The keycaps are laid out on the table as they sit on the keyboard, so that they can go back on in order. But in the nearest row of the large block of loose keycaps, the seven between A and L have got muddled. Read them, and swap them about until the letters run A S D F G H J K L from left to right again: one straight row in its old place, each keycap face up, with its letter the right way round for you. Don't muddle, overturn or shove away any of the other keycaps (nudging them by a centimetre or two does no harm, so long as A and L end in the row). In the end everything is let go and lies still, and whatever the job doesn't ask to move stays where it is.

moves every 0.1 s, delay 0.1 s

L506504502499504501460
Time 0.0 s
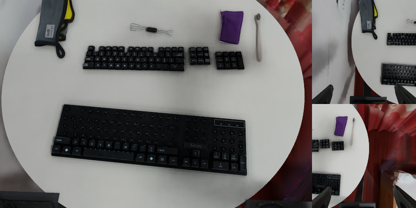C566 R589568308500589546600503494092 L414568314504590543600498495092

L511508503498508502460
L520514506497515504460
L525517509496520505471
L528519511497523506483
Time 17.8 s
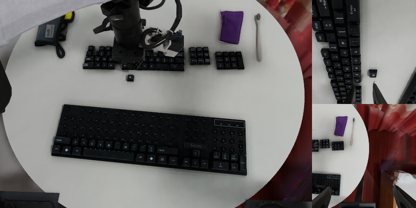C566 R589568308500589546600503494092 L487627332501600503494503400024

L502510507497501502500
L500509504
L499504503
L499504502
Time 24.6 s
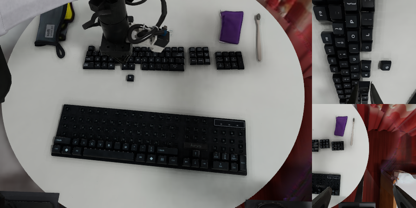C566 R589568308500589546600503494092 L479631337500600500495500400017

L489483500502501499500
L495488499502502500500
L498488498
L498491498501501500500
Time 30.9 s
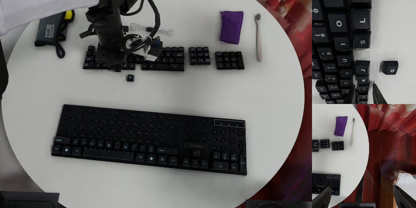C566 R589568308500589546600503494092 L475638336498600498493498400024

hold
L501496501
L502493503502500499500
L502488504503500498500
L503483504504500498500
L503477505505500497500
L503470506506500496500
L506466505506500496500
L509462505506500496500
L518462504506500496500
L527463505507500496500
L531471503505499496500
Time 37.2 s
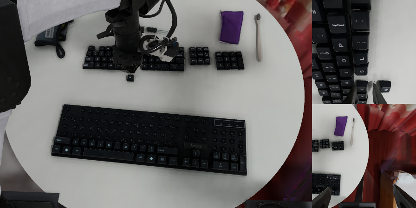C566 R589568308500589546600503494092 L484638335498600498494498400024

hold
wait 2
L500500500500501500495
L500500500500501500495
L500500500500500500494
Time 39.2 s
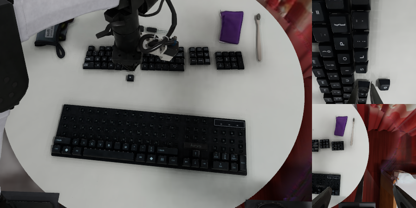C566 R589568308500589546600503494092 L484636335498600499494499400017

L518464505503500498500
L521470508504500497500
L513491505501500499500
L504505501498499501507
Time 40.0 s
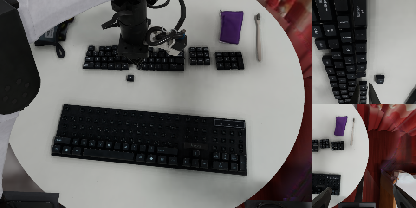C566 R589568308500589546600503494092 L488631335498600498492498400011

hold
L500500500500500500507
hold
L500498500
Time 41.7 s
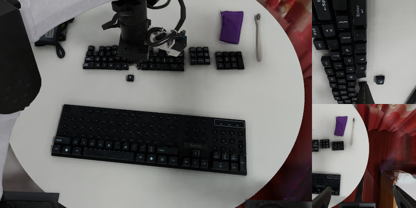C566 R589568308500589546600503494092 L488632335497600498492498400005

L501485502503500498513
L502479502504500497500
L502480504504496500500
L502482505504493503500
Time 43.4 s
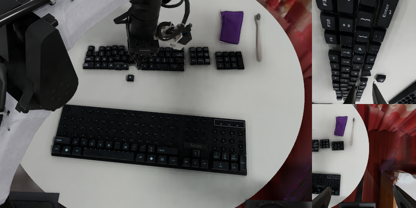C566 R589568308500589546600503494092 L489631337483598496512498401023

L498506499
L499506499
L499506499
L499504499
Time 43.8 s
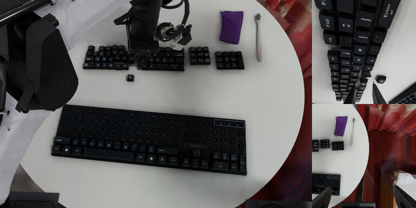C566 R589568308500589546600503494092 L489631337483598496512498401023

L499504499
L500503499
hold
hold
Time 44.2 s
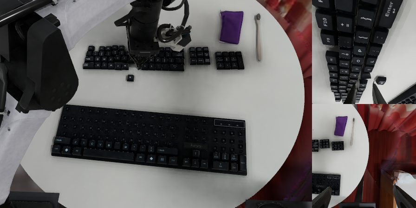C566 R589568308500589546600503494092 L488632337482598496513498401023

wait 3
L499502499
L498504498
L498503498
L499499500
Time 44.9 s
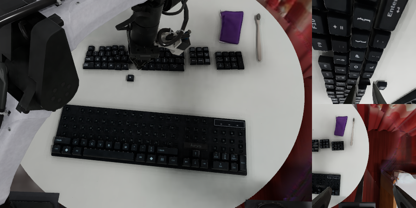C566 R589568308500589546600503494092 L488635336481598494513497401023

L501494502
L501494501
L501494502
L500494502
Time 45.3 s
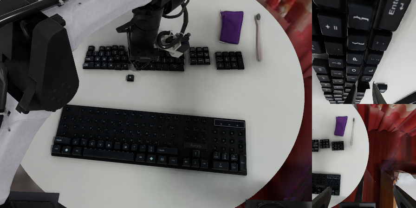C566 R589568308500589546600503494092 L488636336480598494513497401023

L500494502
L500494502
L500494502
L501495502
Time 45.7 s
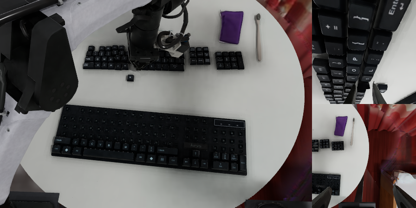C566 R589568308500589546600503494092 L488636336480598495513497401023

L501497501
L501499501
L501501501
L501503500
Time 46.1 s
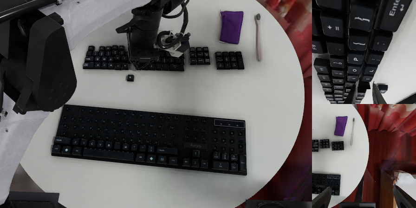C566 R589568308500589546600503494092 L488636336481598496513498401023

L501502500
L500502500
L500502500
L501502500
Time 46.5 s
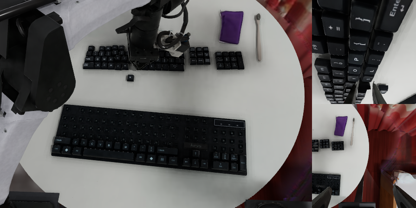C566 R589568308500589546600503494092 L488636336481598496513499401023

L501502500
L501502500
L500502500
L501502500
L501502500
L501502500
L501502500
L501502500
L501502500
L501502500500500500495
L501502500500500500495
L500502499499500500494
L500502498499499500494
L500502498499499500494
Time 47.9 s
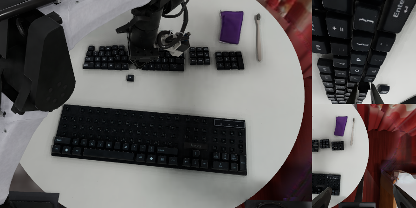C566 R589568308500589546600503494092 L488636337481598497513500401017

L500502498499500500494
L500502498499500500495
L500502498499499500495
L501499499499499500507
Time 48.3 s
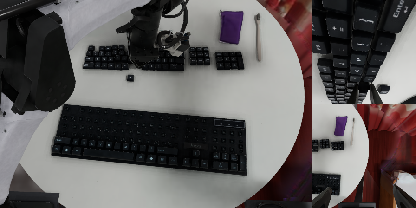C566 R589568308500589546600503494092 L488636337481598497513500401017

L501495499500499499500
L502491501502500498500
L502486501503500498500
L502480502504500497500
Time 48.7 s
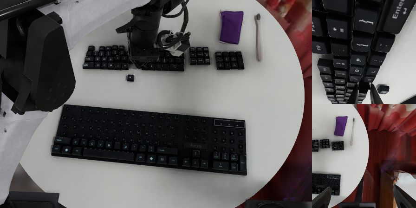C566 R589568308500589546600503494092 L488636336481598497513499401017

L502474503505500496500
L502470503506500496500
L502465504507500495500
L499465504507500492500
L497466503508501490500
L494467500507503487500
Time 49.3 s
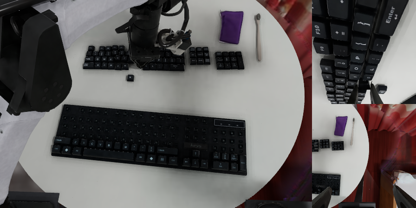C566 R589568308500589546600503494092 L490635336486599498513500401017

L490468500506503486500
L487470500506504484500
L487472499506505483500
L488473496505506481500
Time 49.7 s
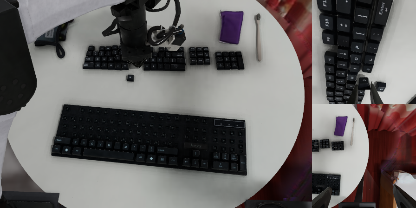C566 R589568308500589546600503494092 L488633335501600501513501401017

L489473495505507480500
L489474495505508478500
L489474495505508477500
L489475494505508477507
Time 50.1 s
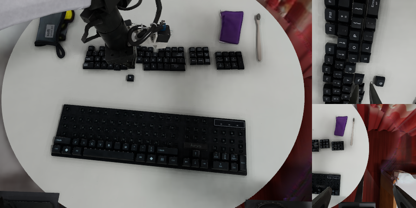C566 R589568308500589546600503494092 L484633334522597502509499400014

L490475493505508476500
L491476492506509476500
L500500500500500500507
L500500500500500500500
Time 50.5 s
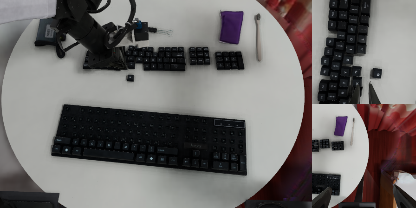C566 R589568308500589546600503494092 L479632333543590500506498400011

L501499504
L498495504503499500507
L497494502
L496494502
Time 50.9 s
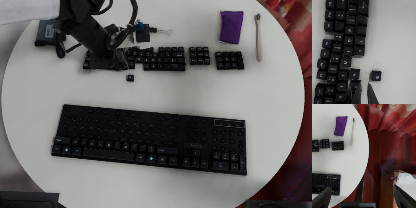C566 R589568308500589546600503494092 L481633333542591499505497400008

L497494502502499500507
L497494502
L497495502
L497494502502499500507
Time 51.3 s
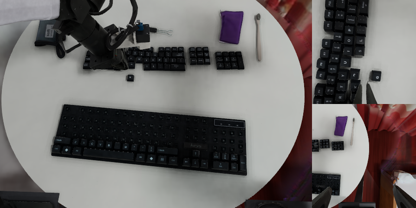C566 R589568308500589546600503494092 L481634332542591499505496400005

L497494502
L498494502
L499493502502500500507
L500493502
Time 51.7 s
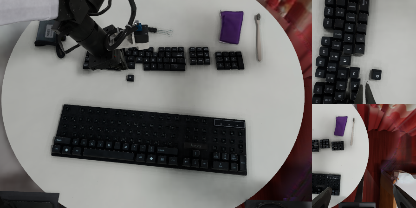C566 R589568308500589546600503494092 L480634332542591499506496400002

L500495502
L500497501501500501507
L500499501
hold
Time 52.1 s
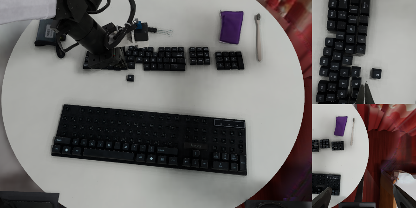C566 R589568308500589546600503494092 L480633333542591500506498400000

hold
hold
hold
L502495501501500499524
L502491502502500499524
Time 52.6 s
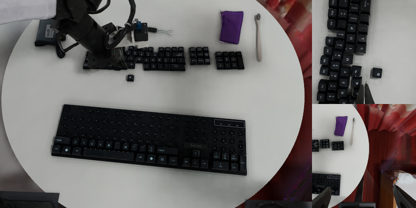C566 R589568308500589546600503494092 L480633333542591501506498400005

L502485502503500498512
L503481502504500497500
L503485502502497498500
L503491502500494500500
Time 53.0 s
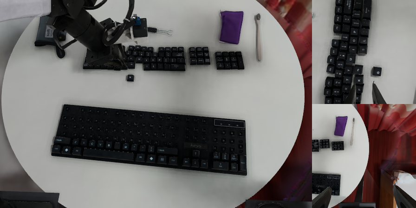C566 R589568308500589546600503494092 L480628334543590504506501400023

L503497501497491501500
L502499502496488502500
L504498503496486502500
L505497503496485502500
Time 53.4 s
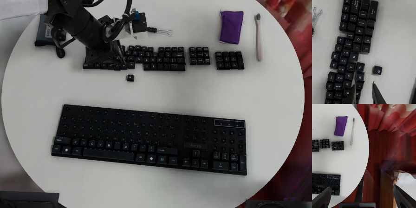C566 R589568308500589546600503494092 L479627334542591506516499401023

L506496504496483503500
L505497504496481503500
L505497504496480503500
L505498504495479504500
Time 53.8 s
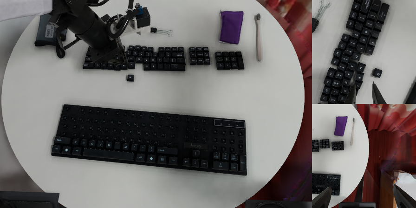C566 R589568308500589546600503494092 L480627334537592509532496405023

L505497505495478504500
L505499506495477504500
L504503505494476505500
L504506505493475505500
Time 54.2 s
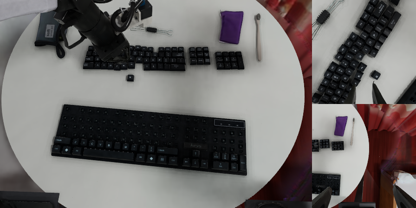C566 R589568308500589546600503494092 L481625335532594512551494414023

L504508505493475506500
L504513504492475506500
L503517504491475507500
L503517504491474507500
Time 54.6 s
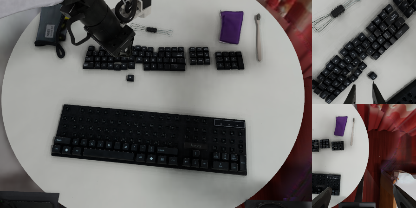C566 R589568308500589546600503494092 L482622336525596514570492429023

L503517505492475507500
L503516505492475506500
L503516504493476506500
L503516504493476507500
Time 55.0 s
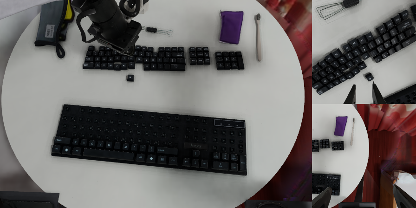C566 R589568308500589546600503494092 L483623336517598512585491448023

L503517503493478507500
L504517504493479506500
L503518504494480506500
L503518504494481506500
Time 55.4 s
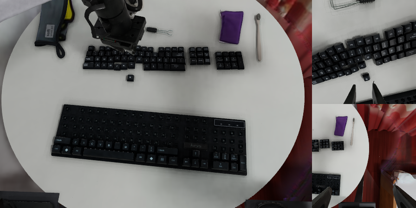C566 R589568308500589546600503494092 L484623337511599509594493468023

L503518502494483506500
L503518502494484506500
L503518502495485506500
L503518502496487506500
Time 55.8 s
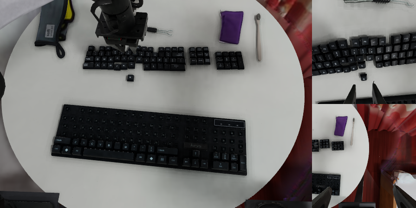C566 R589568308500589546600503494092 L484623337506600505599495485023

L502523501496491506500
L501527500496495506500
L500526500496498505500
L499526499496499505500
